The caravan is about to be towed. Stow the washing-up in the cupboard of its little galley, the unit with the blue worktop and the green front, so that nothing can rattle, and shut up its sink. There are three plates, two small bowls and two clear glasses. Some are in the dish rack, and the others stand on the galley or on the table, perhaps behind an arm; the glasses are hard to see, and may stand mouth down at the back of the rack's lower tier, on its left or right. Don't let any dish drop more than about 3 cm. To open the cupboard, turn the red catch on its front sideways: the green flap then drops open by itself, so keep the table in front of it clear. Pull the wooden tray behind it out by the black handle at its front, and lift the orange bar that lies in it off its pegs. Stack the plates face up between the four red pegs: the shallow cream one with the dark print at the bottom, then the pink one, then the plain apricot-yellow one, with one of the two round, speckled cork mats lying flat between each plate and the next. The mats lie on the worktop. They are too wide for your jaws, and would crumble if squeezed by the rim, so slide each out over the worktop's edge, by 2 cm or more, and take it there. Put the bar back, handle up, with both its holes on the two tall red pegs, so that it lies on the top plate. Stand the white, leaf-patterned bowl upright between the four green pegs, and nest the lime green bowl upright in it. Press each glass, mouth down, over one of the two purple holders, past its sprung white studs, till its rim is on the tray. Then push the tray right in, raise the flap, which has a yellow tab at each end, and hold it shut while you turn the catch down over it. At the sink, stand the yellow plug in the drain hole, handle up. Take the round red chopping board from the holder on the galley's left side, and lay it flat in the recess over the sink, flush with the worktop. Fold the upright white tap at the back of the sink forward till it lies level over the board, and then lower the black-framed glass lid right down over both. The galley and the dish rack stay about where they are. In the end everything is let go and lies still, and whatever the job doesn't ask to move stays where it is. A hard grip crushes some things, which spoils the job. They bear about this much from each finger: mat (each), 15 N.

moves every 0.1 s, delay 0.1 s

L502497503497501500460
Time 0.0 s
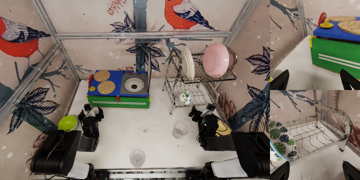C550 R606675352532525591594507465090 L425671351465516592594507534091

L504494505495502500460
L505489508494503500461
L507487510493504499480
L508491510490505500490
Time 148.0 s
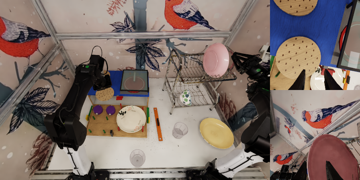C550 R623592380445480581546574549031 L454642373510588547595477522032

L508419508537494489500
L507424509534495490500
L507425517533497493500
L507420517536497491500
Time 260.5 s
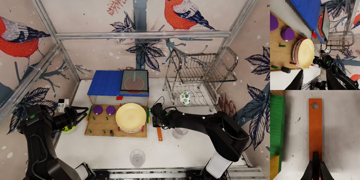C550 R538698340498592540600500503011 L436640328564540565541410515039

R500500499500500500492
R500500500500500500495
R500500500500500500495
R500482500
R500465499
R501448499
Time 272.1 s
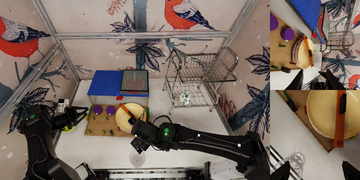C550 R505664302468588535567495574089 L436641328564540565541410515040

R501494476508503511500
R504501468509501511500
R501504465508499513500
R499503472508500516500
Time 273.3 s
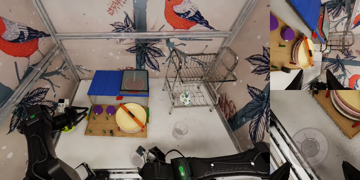C550 R510677279453578540561496579089 L436641328564540565541410515040

R496490496503503510500
R496490496503502510500
R496490496503502509500
R497489498502503509500
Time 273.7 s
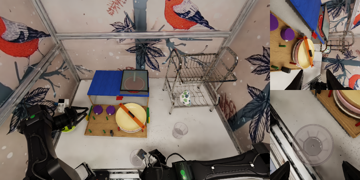C550 R511679276450576541560497580089 L436641328564540565541410515040

R496487499502503508500
R496486501502503508500
R496486502502503507500
R497487501501503507500
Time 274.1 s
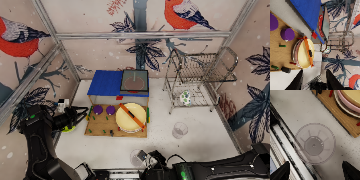C550 R510679276449575541560497580089 L436641328564540565541410515040

R497487501501503507500
R498489501501502506500
R499493501501502504500
R500498501
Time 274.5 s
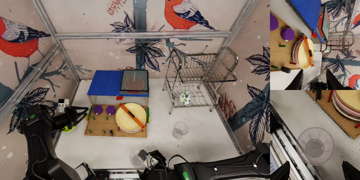C550 R510676276445572543562500579089 L436641328564540565541410515040

hold
hold
hold
R496506503
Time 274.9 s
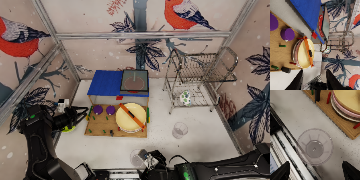C550 R510676276445571544563501578089 L436641328564540565541410515040

R491511506
R488516509
R486520510
R490515507499498498500
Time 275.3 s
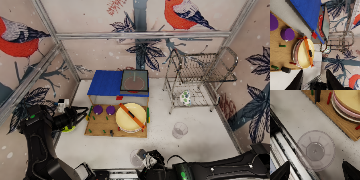C550 R507678278445571545564501577089 L436641328564540565541410515040

R489513504499497499500
R489512503499496499500
R489515504499497498500
R492513503499497498500
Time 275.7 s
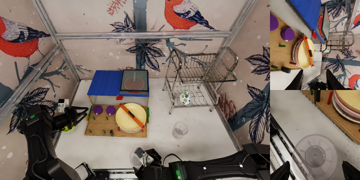C550 R505681280445570545564501577089 L436641328564540565541410515040

R493511502499497498500
R493510502499497499500
R493512504499497498500
R493513504499497498500
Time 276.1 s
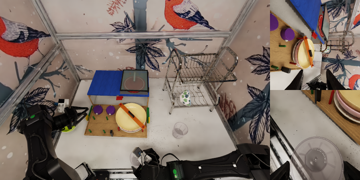C550 R503683281445570545564501577089 L436641328564540565541410515040

R493513503499497498500
R495510501498497498500
R497508501498497498500
R498507500499497498500
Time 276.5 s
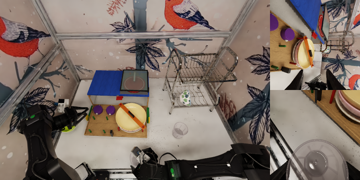C550 R501685282444570545564501577089 L436641328564540565541410515040

R498506500499497498500
R499507500499497497500
R499507499499497497500
R499506499499498497500
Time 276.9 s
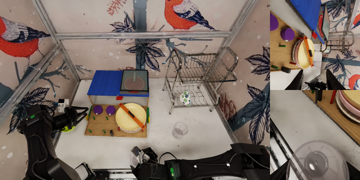C550 R501685282444570544563501578089 L436641328564540565541410515040

R499504499
hold
hold
R499498501
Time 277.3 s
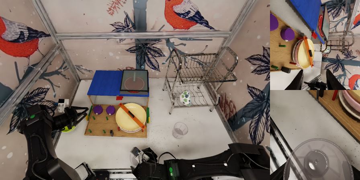C550 R501687281445572542562500579089 L436641328564540565541410515040

R499498501
R499498501
R499498500
R499498500
R499498500
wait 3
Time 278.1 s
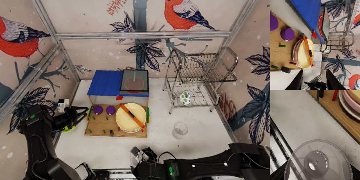C550 R501686282445572542562500579089 L436641328564540565541410515040

hold
R500500500500500501491
R500500500500500501491
R500500500500500501482
R500500500500500501482
R500500500500500501482
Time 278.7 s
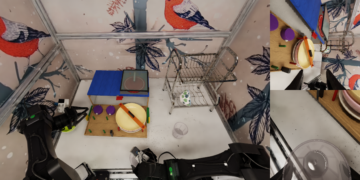C550 R501687282445572542562500579079 L436641328564540565541410515040

R500500500500500501491
R500500500500500501491
R500483500500500501491
R500467500
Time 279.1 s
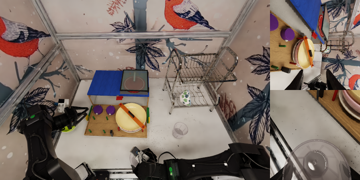C550 R501687282445572542562500579079 L436641328564540565541410515040

R500452500
R496437501500501503490
R495447501501501505490
R498466501501501503490
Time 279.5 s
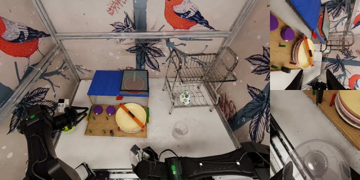C550 R501676281446573542561500579079 L436641328564540565541410515040

R503485502
R502490502
R498486502501501503490
R495484502501501505490
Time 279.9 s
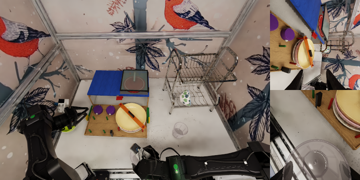C550 R503674281448574542561498579079 L436641328564540565541410515040

R494484502501501505490
R494485502501501505490
R496488502501501504490
R498493502
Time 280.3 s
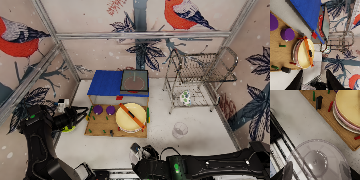C550 R502672282446573542561500579079 L436641328564540565541410515040

R500498502
hold
hold
hold
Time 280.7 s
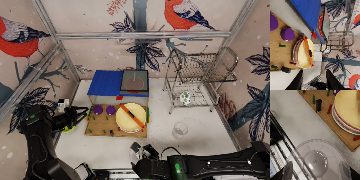C550 R501670282446572543562500579079 L436641328564540565541410515040

hold
hold
R498490503496503507490 L502496505505500500540
R496479507493506514490 L504491510511501501540
R494470509489509520490 L506487513516501501529
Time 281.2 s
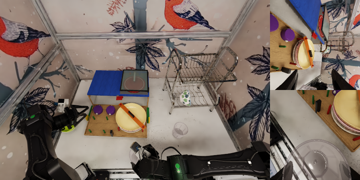C550 R501669282445571543563502578079 L435641328564539566541410514069

R493468510487509523490 L508483514519502501509
R492471508485508523490 L508479514519503500500
R491473507485507523490 L506476513519503500500
R491474508484506523490 L506474511518503499500
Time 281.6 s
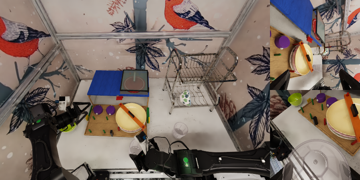C550 R500658287435562544569523569079 L438638331564531570543410501087

R491474509484506524490 L507473508518503499500
R491473510484505525490 L508471506517503499500
R490472511484504525490 L508470504517503500500
R490473513484503526490 L508470503516503500500
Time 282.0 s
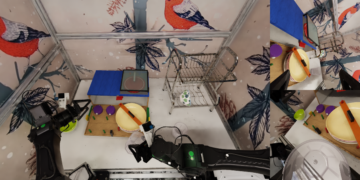C550 R499649293428553545568546557079 L439632334565520573542410487087

R490472514484502526490 L508471501515503500500
R489471516484501528490 L508471500515503500500
R488469517485500529490 L508472499514503501500
R487469521486499530490 L509473498514502502500
